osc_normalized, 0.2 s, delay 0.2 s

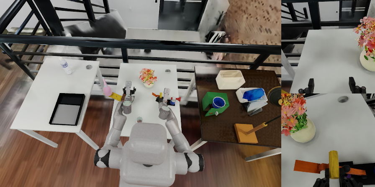R 551 -113 105, 82 2 -57, -11 -98 -18, 19. L 599 156 158, 91 4 -40, 4 -100 -1, 69. Camera -130 26 1279, 52 3 -85, 5 -100 0

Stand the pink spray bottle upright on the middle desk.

[-0.014, -0.129, 0.039, -0.073, 0.015, -0.007, 0.88, -0.119, 0.269, 0.082, -0.009, -0.034, 0.132, -0.99]
